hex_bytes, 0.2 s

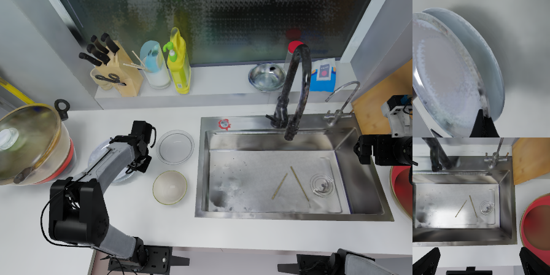R 370 542 249, 4 88 47, 100 -2 -5, 95. L -363 781 337, -49 86 15, 82 51 -26, 2. Camera 1068, -9 87 49, 99 10 0

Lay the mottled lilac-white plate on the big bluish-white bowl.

8008008008008008000007FE82284080F80A7FBFFF
